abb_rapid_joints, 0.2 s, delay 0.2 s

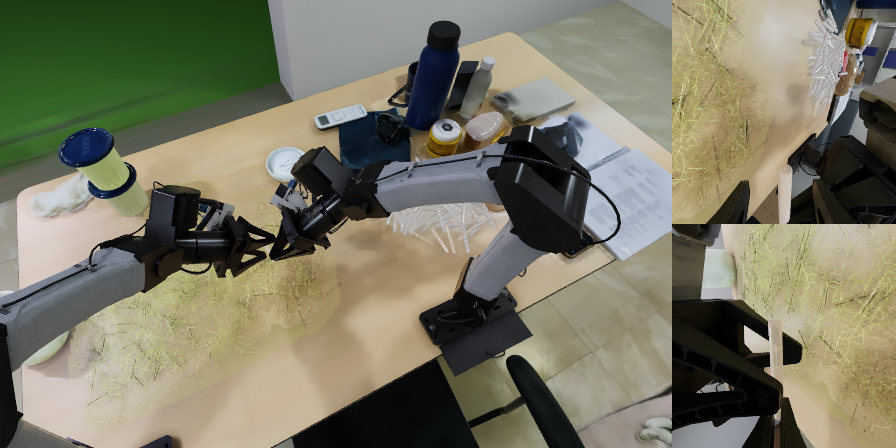R joints 39 88 50 -10 -39 55, 226 -31 125, 0 81 -58, -1 -58 -81, 6. L joints -42 101 61 -8 39 -63, 255 -17 118, -2 -82 -58, 11 -58 81, 46. Camera -107 -8 742, 48 -21 -85, -42 -91 -1
T_ROB_R: MoveAbsJ [39.0,88.0,49.5,-10.2,-39.2,55.0], vmax, fine, tool0;
T_ROB_R: g_MoveTo 6.4;
T_ROB_L: MoveAbsJ [-41.5,100.8,61.1,-8.3,38.6,-62.8], vmax, fine, tool0;
T_ROB_L: g_MoveTo 46.3;

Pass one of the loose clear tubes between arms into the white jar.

T_ROB_R: g_MoveTo 0.0;
T_ROB_L: MoveAbsJ [-41.3,101.0,61.8,-8.1,37.6,-62.7], vmax, fine, tool0;
T_ROB_L: g_MoveTo 1.7;
